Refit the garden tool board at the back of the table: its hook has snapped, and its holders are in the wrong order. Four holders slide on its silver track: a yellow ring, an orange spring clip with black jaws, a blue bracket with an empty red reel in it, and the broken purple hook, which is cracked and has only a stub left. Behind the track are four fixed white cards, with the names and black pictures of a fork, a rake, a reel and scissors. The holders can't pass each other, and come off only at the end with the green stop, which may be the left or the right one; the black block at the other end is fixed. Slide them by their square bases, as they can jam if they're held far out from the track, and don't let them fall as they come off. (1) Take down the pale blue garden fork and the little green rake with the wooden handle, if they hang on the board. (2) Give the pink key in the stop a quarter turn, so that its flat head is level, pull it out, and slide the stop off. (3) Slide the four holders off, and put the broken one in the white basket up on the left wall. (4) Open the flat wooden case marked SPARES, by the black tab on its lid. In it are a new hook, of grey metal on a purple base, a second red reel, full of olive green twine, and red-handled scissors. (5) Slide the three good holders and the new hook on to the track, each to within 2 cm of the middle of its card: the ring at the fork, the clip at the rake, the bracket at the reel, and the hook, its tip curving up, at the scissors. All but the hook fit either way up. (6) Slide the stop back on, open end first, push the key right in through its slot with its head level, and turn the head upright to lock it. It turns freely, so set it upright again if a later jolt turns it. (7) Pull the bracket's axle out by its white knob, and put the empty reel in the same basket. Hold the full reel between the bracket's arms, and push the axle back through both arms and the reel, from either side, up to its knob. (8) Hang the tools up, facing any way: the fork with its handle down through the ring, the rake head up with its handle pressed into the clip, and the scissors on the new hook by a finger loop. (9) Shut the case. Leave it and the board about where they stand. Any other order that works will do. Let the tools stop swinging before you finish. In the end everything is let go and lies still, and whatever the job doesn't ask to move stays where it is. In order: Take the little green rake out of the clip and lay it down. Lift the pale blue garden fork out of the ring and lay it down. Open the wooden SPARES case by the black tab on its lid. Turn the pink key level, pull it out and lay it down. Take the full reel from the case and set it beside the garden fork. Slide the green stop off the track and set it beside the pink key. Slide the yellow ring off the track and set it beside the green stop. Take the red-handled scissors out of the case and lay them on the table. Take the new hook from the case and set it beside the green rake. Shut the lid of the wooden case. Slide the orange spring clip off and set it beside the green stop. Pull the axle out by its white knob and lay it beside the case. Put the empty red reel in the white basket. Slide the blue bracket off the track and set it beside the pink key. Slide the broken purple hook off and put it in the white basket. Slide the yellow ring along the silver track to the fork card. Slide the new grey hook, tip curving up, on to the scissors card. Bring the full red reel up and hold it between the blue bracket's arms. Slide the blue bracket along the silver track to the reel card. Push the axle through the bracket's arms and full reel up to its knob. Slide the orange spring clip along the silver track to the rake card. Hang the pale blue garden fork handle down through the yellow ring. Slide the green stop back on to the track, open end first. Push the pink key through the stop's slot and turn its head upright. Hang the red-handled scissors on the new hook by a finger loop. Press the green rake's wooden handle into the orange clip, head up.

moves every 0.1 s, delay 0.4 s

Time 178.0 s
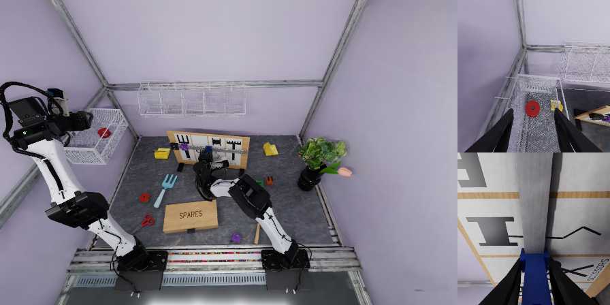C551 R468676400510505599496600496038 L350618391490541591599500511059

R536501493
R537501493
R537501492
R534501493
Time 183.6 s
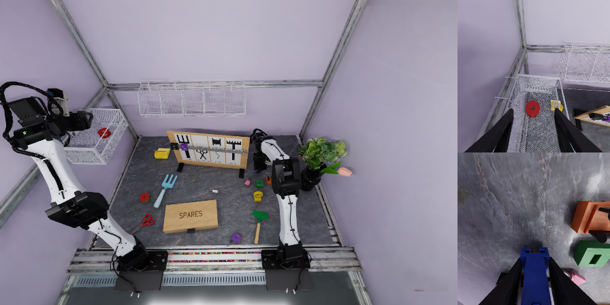C551 R535717396497600499497499400038 L350618391490541591599500511059

R501508491495500498500
R502506492496500498500
R502502494497500499500
R502500495
R502500496
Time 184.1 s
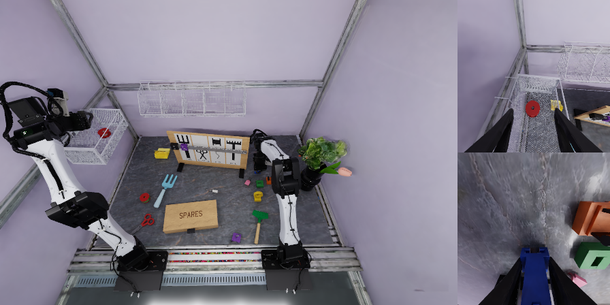C551 R535718395497600498497498400038 L350618391490541591599500511059

R502500495
R502501496
R501500498
hold
hold
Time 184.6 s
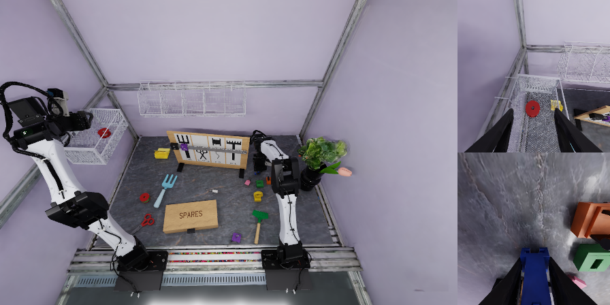C551 R535719394497600496497496400038 L350618391490541591599500511059

R500500501501500500525 L512499500500499496525
R500500501501500500525 L523498500501499493525
R500493502501500500514 L537497499502499488513
R499485503 L546493499504499485500
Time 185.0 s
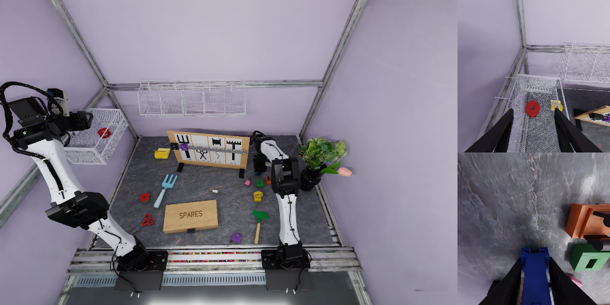C551 R536719393498600494497494400038 L350618391490541591599500511059

R499478503 L548489499505497484500
R499479506 L531491500505496488500
R499468506503500500500 L529494501504496487500
R499458505 L531498503504496485500
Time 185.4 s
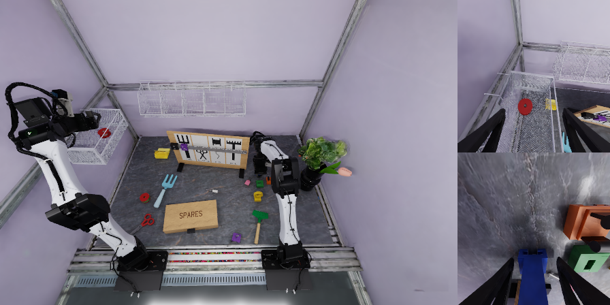C551 R536720392499600493497493400062 L357619390493542590599492512083

R499449505503500500500 L539500503503496483500
R500461502 L531498502503497487500
R501464493502497499500 L529499501505496487500
R502464486503495498500 L528505500505495485500
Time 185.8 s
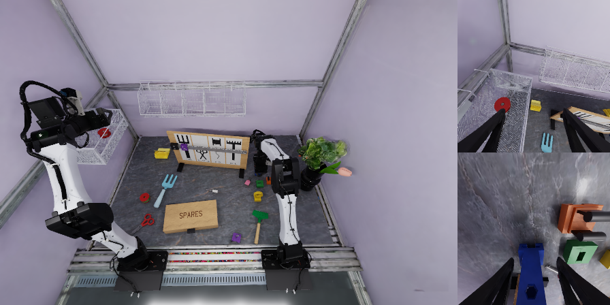C551 R536715392499600492497492400062 L371616390497539592597479512083

R501456486506492497500 L533512501504495483500
R500449484509489496500 L538512503505496482500
R499448482511486495500 L534514503507495482500
R499453479511485494500 L532517503507494482500
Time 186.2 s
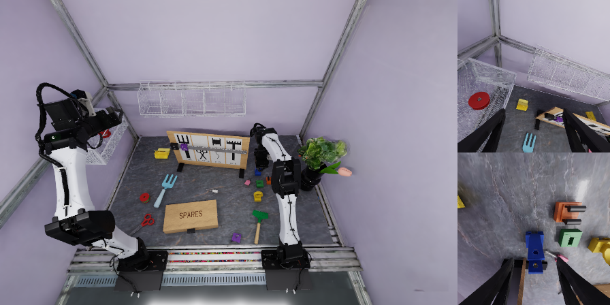C551 R536706393500600493497493400062 L383618390502538593593466512083

R500457480511484494500 L531517503507494482500
R501458483512484494500 L531515504508494482500
R501458485513484494500 L531514504509494481500
R501467492511488496500 L519506503508495486500
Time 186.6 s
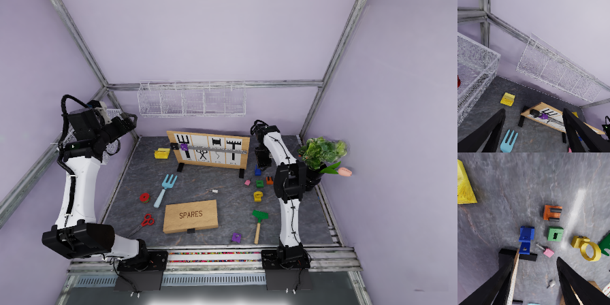C551 R537695386504600497507497400062 L397625389507537593586450513083

R501470495512488496500 L519506503508495486500
R502473495512487495500 L522507503508495485500
R502472491512485494500 L529516501507495483500
R499473497512488496500 L523510501506496487500
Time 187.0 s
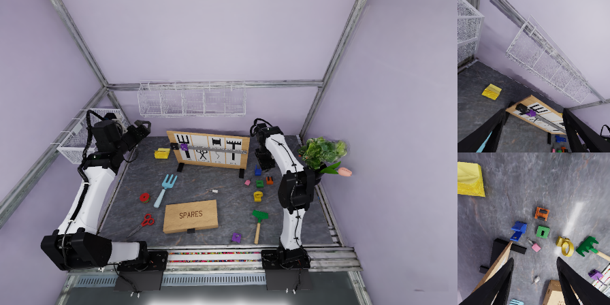C551 R537686378510599503520501402062 L408633389510534594577437514083

R501474500513488496500 L520509502506495486500
R503479501513487496500 L522509501507494485500
R504481499513485495500 L529517500507494483500
R501481503513488497500 L522512500505496487500
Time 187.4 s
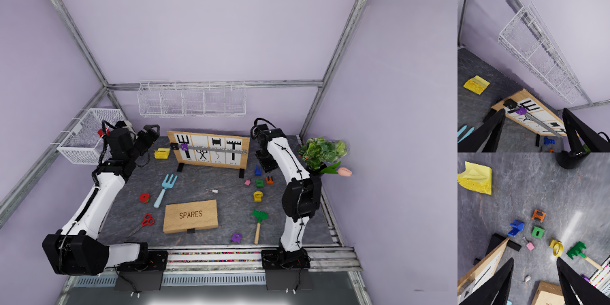C551 R538680372515598510533505406062 L419640389514529595566426513083

R501480505514487496500 L517512501506495485500
R502482506515486496500 L516514503507494483500
R503483504515484495500 L521525502506494482500
R504481504516483495500 L521534502505496481500
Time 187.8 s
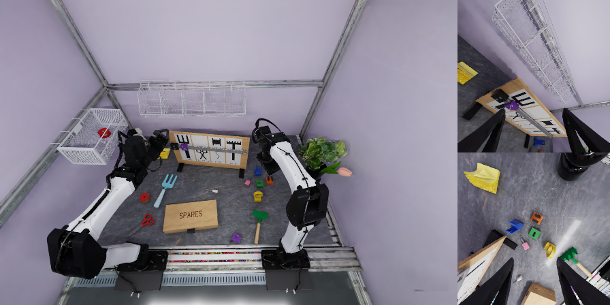C551 R540678368518597516544507410062 L429647389516525596555418512083

R504479506518482494500 L514537503505495480500
R504480507517483495500 L508533503506495480500
R504479508517484495500 L504532503507495480500
R504479509517483495500 L503531501508495479500
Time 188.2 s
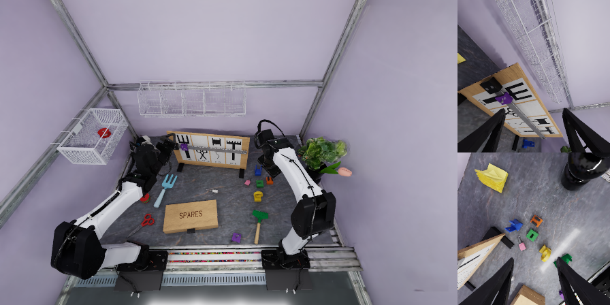C551 R542678364519595524555510417062 L437652388516519597542410510083

R504480508517484495500 L502531500508496480500
R506479507518483494500 L502532502507496479500
R507477507519481494500 L502531504508497479500
R505477509517484495500 L502522504508497482500
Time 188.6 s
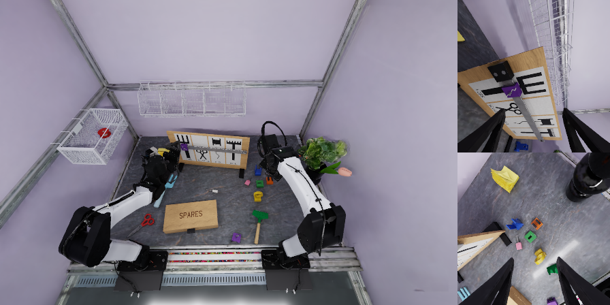C551 R544677361520592534567512427062 L440664389515515598528405511083

R504476509518482495500 L502510509507498487500
R502476508519479494500 L502496515507498491500
R504478504520476493500 L502491513506499494500
R503474504521474493500 L502493509504499496500
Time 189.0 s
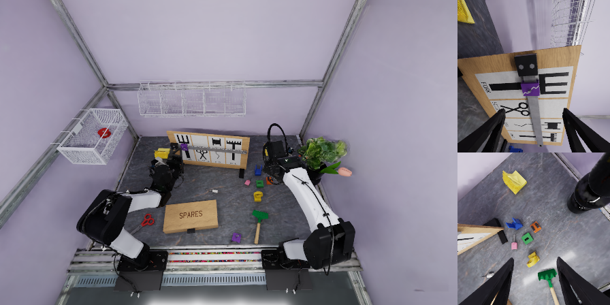C551 R548677357520587545580512441062 L441679391514510599509401509083

R502471506522473493500 L501498502502500498500
R501471507522472492500 L501502501
R497474509519478494500 L501503501
R495474509518478495500 L500504501
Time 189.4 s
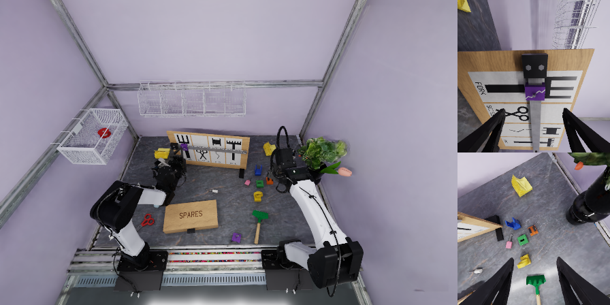C551 R552677354517582555590510457062 L442680394514504599501400504083

R494474509518479495500 L500504501
R496475507518480495500 L501503501
R495475507516485497500
R494474508516485497500
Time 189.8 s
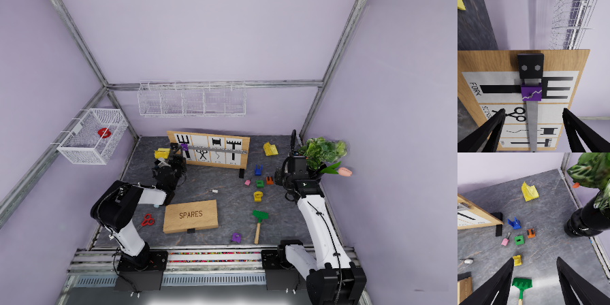C551 R557675351511575565597507476062 L442679395514502599500400502083

R495475507517484496500
R498476505517483496500
R497475505517484496500
R494474508516486497500
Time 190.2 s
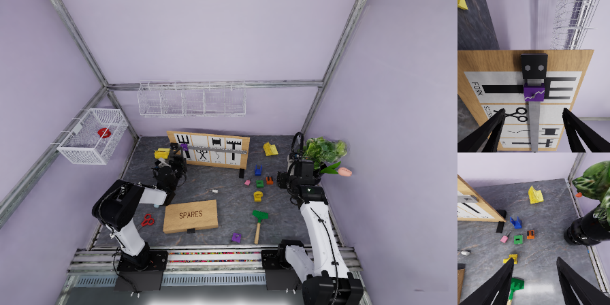C551 R559675350505571571599504490062 L442680395514503599499400503083

R491475509514489498500
R491477509513492499500
R493477509512494499500
R494478509512495499500
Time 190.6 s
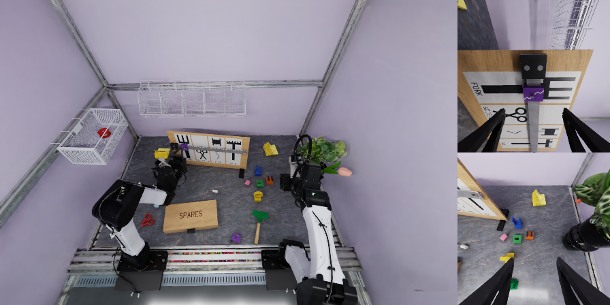C551 R561675348500567574600501499062 L442679395514502599499400503083

R495478508511496500500
R496480508510497500500
R497485506507498500500
R499491505505499500500
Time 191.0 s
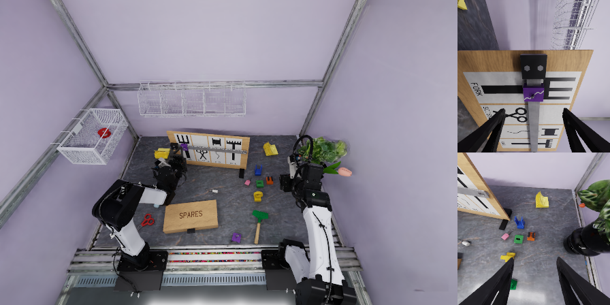C551 R561674349496565576600500505062 L442680395513502599499400503084

R500495503
R501497501
hold
hold
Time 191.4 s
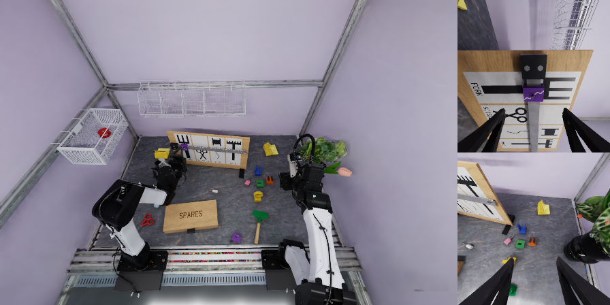C551 R560671350494560580600500507062 L442680395513502599499400503084

hold
hold
hold
hold
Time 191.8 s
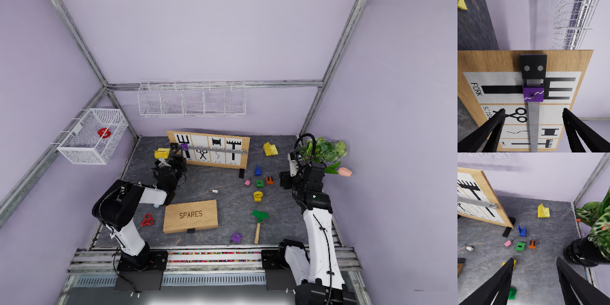C551 R559669351494557582600500508062 L442680395513502599499400503084

L500500508
L500500514
L500501518
L498503515
L498505512
L500505509
L501505509
L501505509
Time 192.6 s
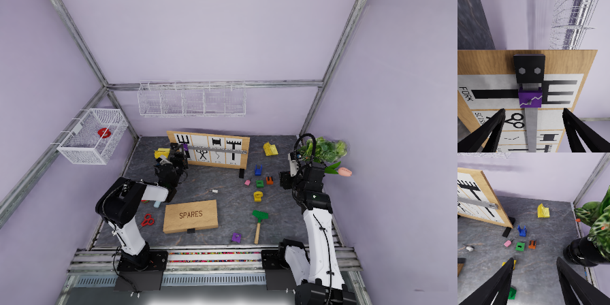C551 R560669351494557582600500508062 L443678399513501599499400501084

L500505509
L500505508
L500505505
L500505503
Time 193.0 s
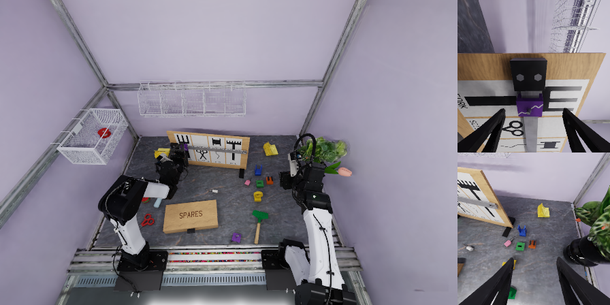C551 R560669351494558582600500508062 L443678403512501599499400501084

L500505501498501500494
L500505501498501500494
L500505501498501500488
L500505501498501500488
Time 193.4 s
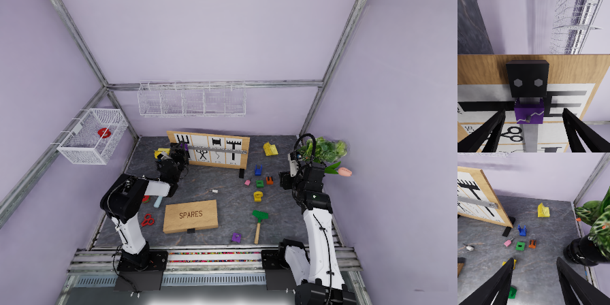C551 R560669351494558581600500508062 L443678405512501599499400501084

L500504501499501500488
L500503500499501500488
L500501500500500500488
L500500500500500500488
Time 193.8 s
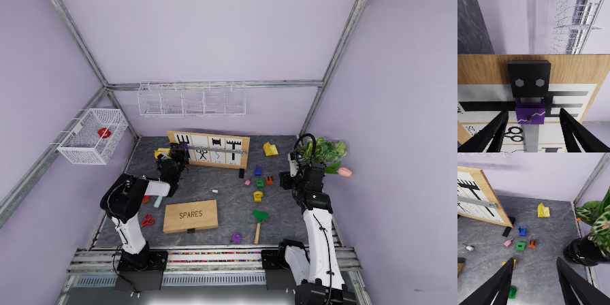C551 R560669351494558581600500508062 L443679405512501599499400502071

L500499500500500500488
L500499500500500500488
L500499500500500500488
L500499500500500500488
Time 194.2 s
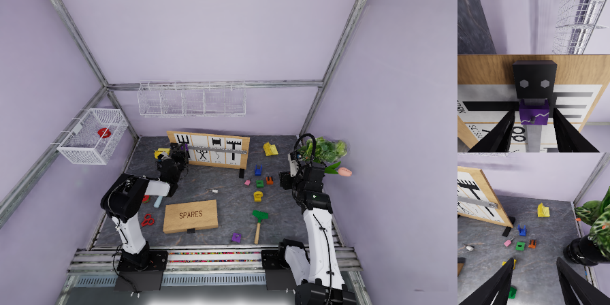C551 R560669351494558581600500508062 L443680405513503599499400503053

L500500499500500500488
L500500499500500500494
L500500499500500500494
L500500499500500500494
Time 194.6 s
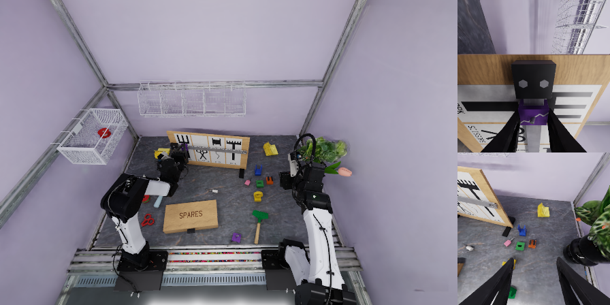C551 R560669351494558581600500508062 L443679405513502599499400503038

L500500499500500500504
hold
hold
L505500499500501500508
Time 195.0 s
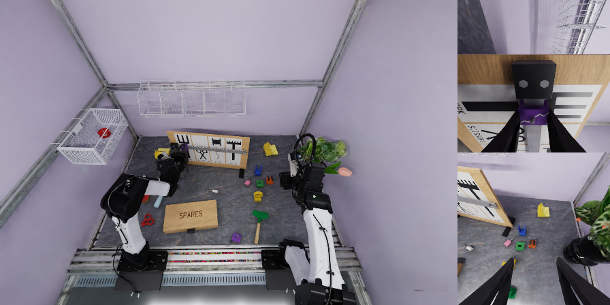C551 R560669351494558581600500508062 L443679405513502599499400503037

L511500498500502500500
L520500497
L526500497500503500500
L537500496
L546501495
L538501496
L536500496
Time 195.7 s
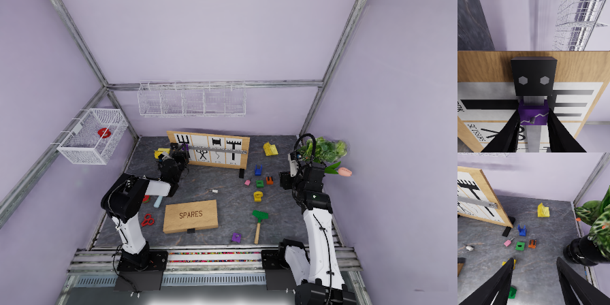C551 R560669351494558581600500508062 L445679405513502599499400503038

L536501496
L532501497
L535500496
L535500496500497500500
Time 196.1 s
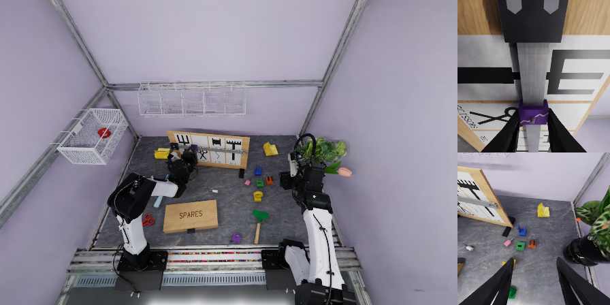C551 R560669351494558581600500508062 L457679403517502599499400503038

L531500497
L534500496
L534500497500497500500
L531500497
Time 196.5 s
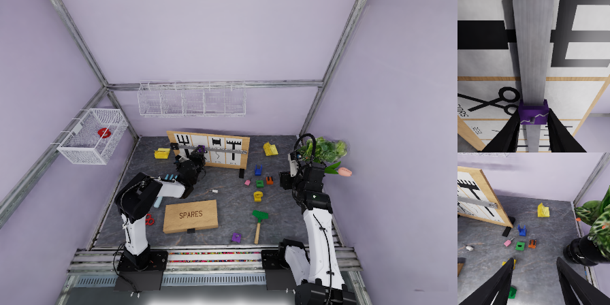C551 R560669351494558581600500508062 L468679402517502599498400503038

L533500496
L533500496500496501500
L530500497500497501500
L534500496
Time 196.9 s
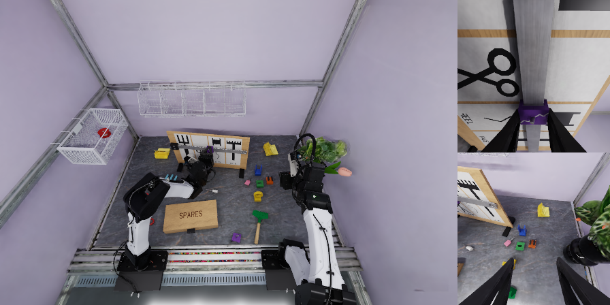C551 R560669351494558581600500508062 L480679400517502599498400503038

L535500496500497501500
L530500497
L535500496
L535500496
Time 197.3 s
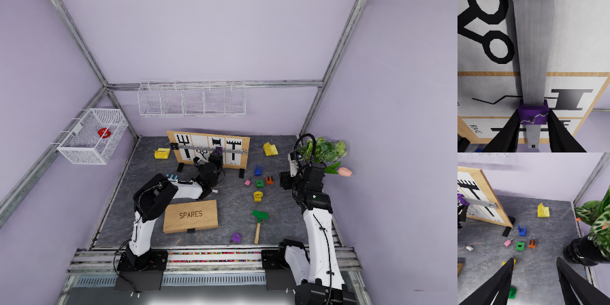C551 R560669351494558581600500508062 L491679399517502599498400503038

L531499496
L535499496
L535499496500497501500
L531499496
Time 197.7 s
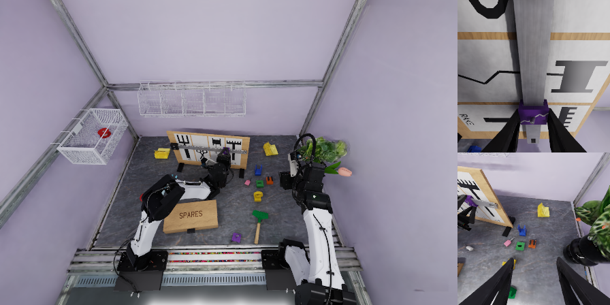C551 R560669351494558581600500508062 L499679398515502599498400503038

L535499495
L535499495
L532499496
L531499495
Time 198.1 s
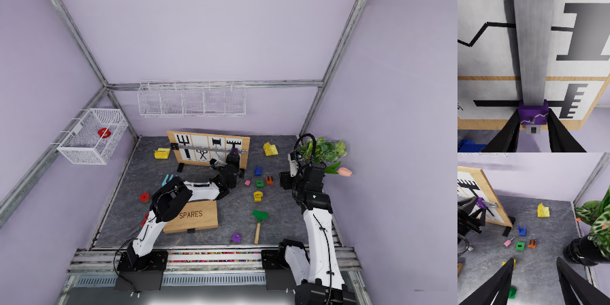C551 R560669351494558581600500508062 L510679397514503599498400503038

L526499496
L526499496
L522499496
L518499496
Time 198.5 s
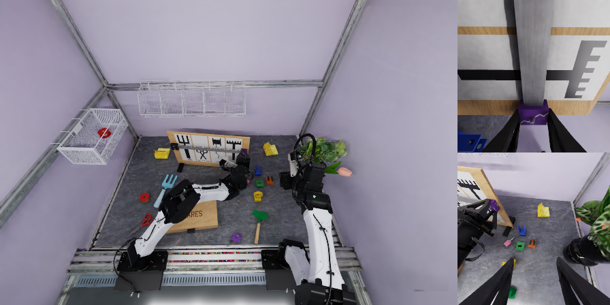C551 R560669351494558581600500508062 L523679396514502599498400503038

L515500497
L514502497
L513507496
L512510496498498503500
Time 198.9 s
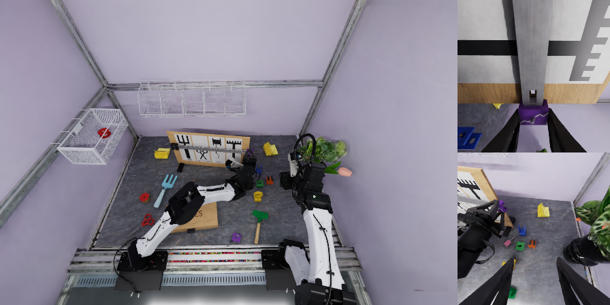C551 R560669351494558581600500508062 L530679395514502599498400502038

L511510496498498503500
L511510496498498503500
L509509497499499503500
L506510497
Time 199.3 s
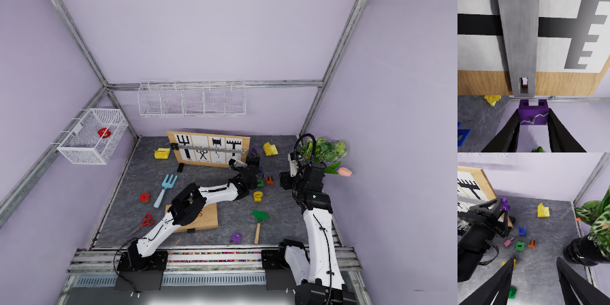C551 R560669351494558581600500508062 L534676395514501599496400501038

L504510497
L503509498
L503509498
L503508497
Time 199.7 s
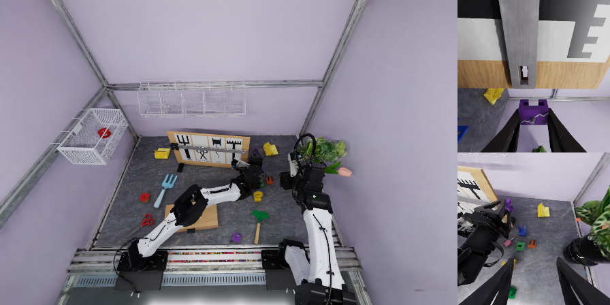C551 R560669351494558581600500508062 L537676394514501599496400501038

L503508498
L502507498
L502504498
hold
hold
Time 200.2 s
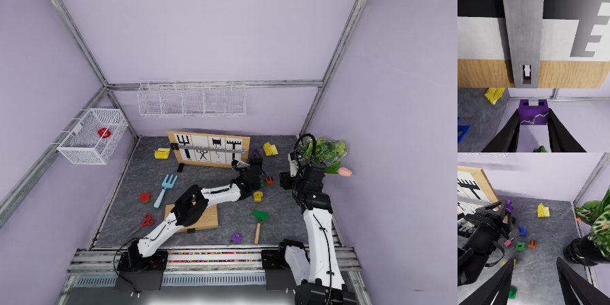C551 R560669351494558581600500508062 L537677394513501599497400502038

hold
hold
hold
L498496490
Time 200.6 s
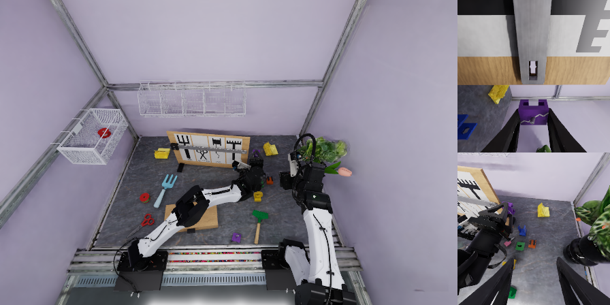C551 R560669351494558581600500508062 L538679393513502599499400502038

L497492480
L493486468
L488469460500500499500
L485451461502499496500
L473441474503498497500
L462445487503497501500
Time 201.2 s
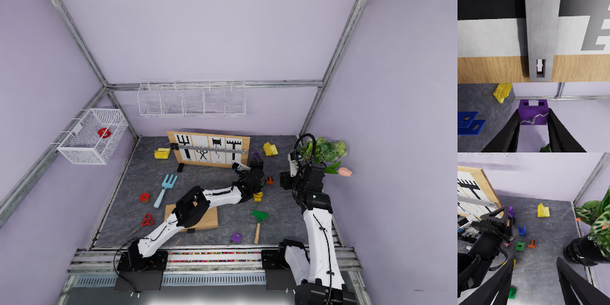C551 R560669351494558581600500508062 L538683391513505599503400504038

L455457494501497506500
L451462500501496508500
L450465502500496510500
L451466501500497511500
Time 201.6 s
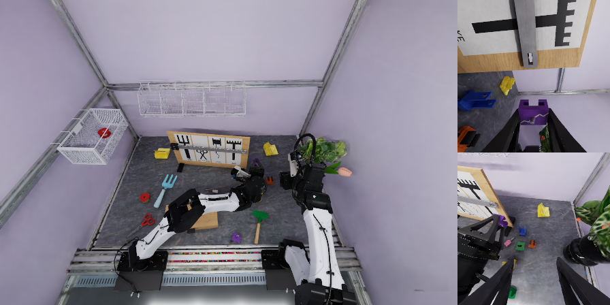C551 R560669351494558581600500508062 L536678379514506599506400505038

L463473500500498509500
L464474499499499509500
L462476498499500511500
L455475498498499513500
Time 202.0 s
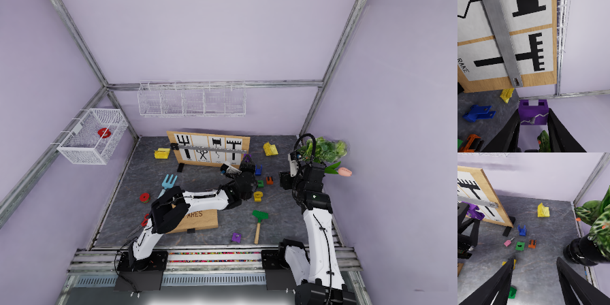C551 R560669351494558581600500508062 L522668378510507599516401506038

L464476499499500510500
L464475499499500509500
L463479497498501511500
L457480497497500514500
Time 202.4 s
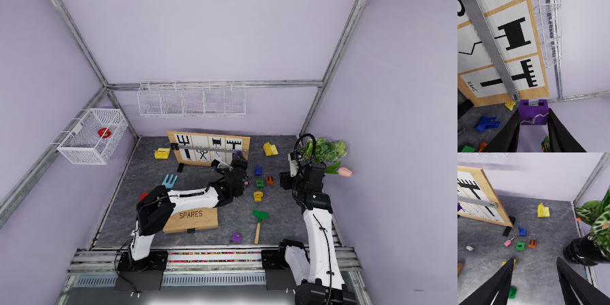C551 R560669351494558581600500508062 L511663378507509599526404507038

L465481498499500511500
L464480497499501510500
L462483496498501512500
L456483496497501513500
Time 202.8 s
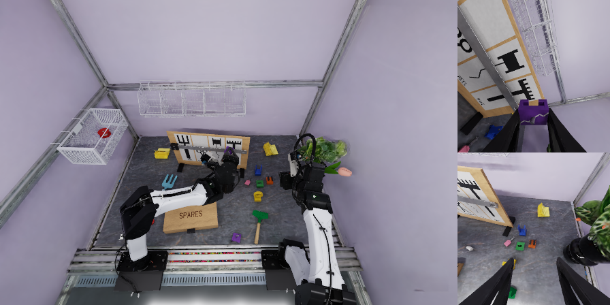C551 R560669351494558581600500508062 L500657379504511599536407509038

L464483497498501509500
L464484496497501509500
L463489495496502510500
L455490495495502512500
